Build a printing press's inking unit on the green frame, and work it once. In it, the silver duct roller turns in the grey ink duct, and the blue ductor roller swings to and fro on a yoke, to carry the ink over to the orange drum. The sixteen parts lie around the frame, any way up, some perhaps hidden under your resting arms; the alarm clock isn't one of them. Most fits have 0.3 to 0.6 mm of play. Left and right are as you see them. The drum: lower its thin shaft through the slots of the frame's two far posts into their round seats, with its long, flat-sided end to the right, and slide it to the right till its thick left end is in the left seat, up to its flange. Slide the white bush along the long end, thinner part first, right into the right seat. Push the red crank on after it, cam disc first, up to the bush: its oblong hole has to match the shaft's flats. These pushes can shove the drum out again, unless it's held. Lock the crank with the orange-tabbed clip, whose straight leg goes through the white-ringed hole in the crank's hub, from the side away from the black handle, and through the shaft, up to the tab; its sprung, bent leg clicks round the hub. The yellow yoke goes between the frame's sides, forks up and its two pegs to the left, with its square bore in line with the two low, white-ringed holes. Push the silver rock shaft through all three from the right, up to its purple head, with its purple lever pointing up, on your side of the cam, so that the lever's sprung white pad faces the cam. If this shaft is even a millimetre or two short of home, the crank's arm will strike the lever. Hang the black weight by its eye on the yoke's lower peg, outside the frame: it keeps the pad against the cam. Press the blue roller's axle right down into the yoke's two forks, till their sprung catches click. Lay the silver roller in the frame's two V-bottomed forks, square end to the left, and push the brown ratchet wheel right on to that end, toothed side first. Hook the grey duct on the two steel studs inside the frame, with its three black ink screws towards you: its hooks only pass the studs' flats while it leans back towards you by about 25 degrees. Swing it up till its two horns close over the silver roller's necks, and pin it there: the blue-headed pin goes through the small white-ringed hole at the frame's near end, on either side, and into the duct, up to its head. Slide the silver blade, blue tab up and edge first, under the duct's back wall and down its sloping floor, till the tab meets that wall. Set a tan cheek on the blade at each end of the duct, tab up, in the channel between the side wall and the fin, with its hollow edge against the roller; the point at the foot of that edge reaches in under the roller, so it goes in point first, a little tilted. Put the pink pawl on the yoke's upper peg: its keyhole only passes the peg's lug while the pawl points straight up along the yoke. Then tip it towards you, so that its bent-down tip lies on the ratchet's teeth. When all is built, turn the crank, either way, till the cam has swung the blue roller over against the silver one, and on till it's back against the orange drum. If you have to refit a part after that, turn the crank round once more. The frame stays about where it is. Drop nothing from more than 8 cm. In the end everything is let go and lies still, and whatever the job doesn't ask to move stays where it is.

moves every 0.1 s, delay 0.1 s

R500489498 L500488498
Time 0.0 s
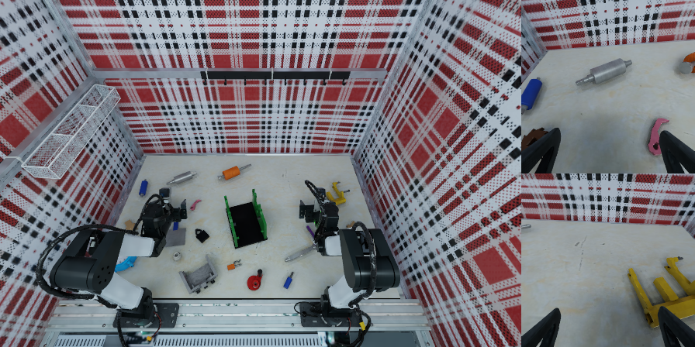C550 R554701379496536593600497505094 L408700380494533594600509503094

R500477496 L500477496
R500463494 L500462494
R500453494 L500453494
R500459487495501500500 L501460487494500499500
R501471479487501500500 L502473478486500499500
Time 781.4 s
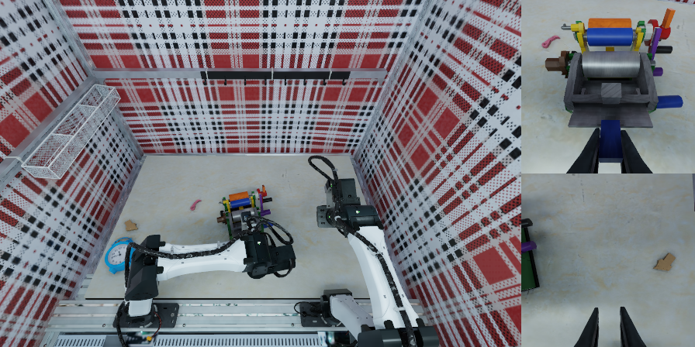C550 R555672344501587549600499500019 L488681332482564575597500523018

L498506510
L499506509
L499506509
L499505508
L499505507
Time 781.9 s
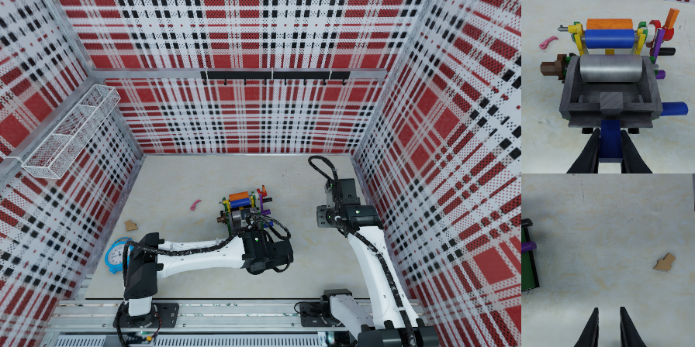C550 R555672344501587549600499500019 L487683335482564575597500523018

L499504506
L499504506
L499505507
L499505507
L499504506
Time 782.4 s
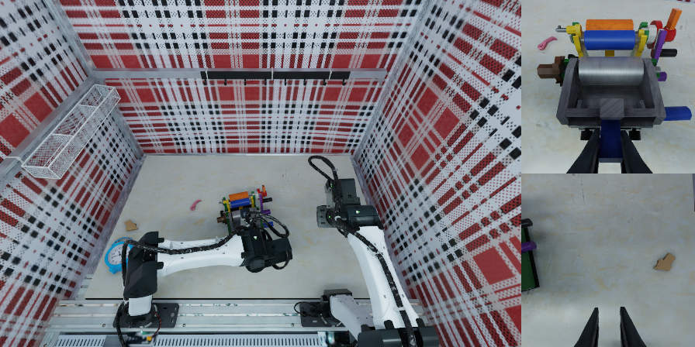C550 R555672344501587549600499500019 L487684337482564574597500523018

L499503504
L500502503
L500502503
L500502503
L500502503
L500502503
L500502503
L500502503
L500502503
L500502502
L500502502
L500501501
L500500499500501501490
L500500499500501501524
L500500500500500501524
L500500500500500500520
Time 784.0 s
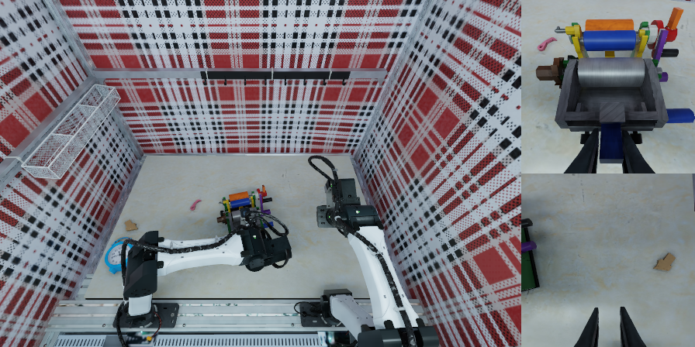C550 R555672344501587549600499500019 L485685337480565574597504523040

L505496499
L509496498502501496500
L509496498502501496500
L509496498502501496500
L509495498503501496500
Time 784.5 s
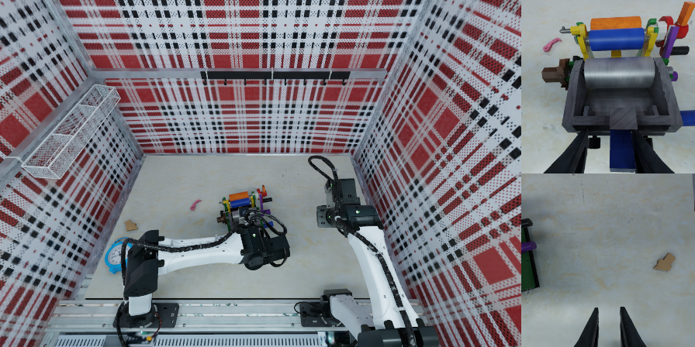C550 R555672344501587549600499500019 L484685337479565573597506523040

L509495498503501496500
L509495498503500496500
L509495498503500496500
L509495498503500496500
L509495498503501495500
L510495498503501495500
L509495500503500495500
L508495500503500495500
L508495500503500495500
L508495500503500495500
L508495500503500496500
L509495500503500495500
L508495500503500496500
L508495500503500496500
L508495500503500496500
L508495500503500496500
L508495500503500496500
L508495500502500496500
L507496501502500496500
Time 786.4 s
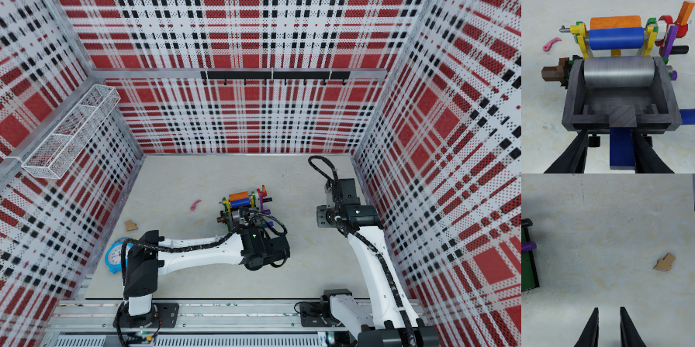C550 R555672344501587549600499500019 L485685337480565573597504523040

L505496502502500497500
L503497502
L502497502
L501497501
L501497501
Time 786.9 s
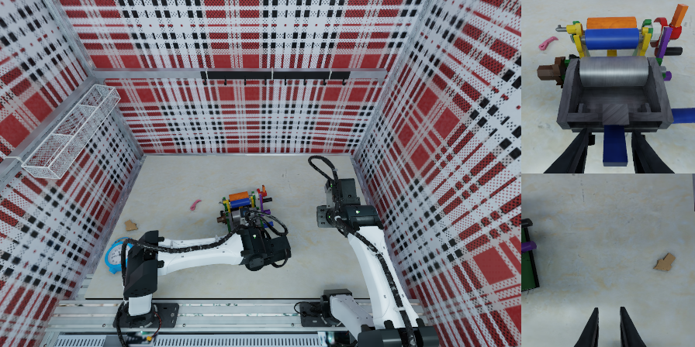C550 R555672344501587549600499500019 L486685337481565574597502523040

L501497501
L501497501
L501497501
L503490493
L505483484
L506477477
L503478474
L498484478500498505500
L494490483499498506500
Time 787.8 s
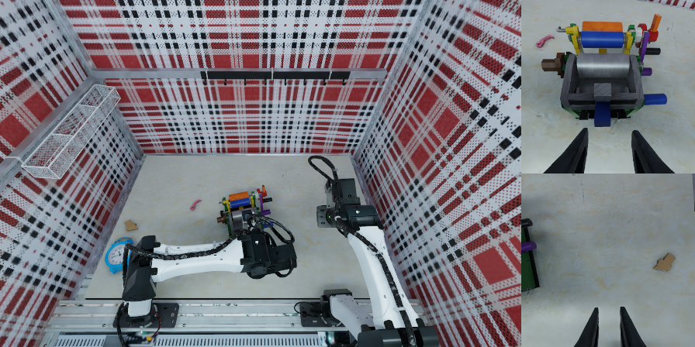C550 R555672344501587549600499500019 L491676329486565575598496521040

L478489493498496506500
L464487500498495505500
L467488502498496504500
L460485505497495502500
L456483508497495500500
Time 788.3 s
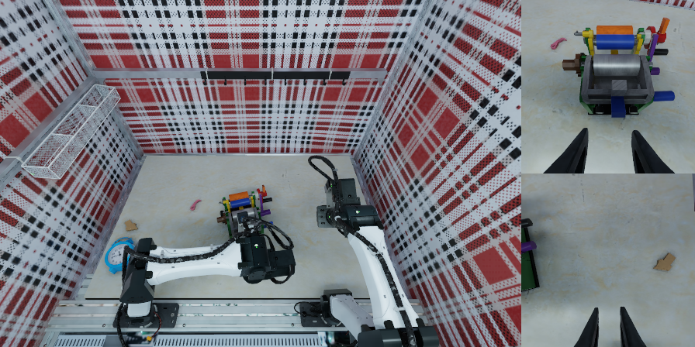C550 R555672344501587549600499500019 L485672327482565574597499524040

L449485509496494501500
L460489506496496501500
L462491505495497501500
L460496505494497502500
L456497506493496502500
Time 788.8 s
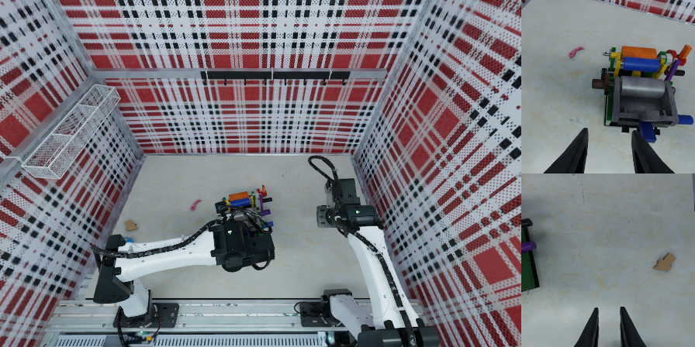C550 R555672344501587549600499500019 L470667332478565572595498531040

L455498507494496500500
L456501506494497499500
L454506506494497500500
L455508507494497499500
L457509507494497498500
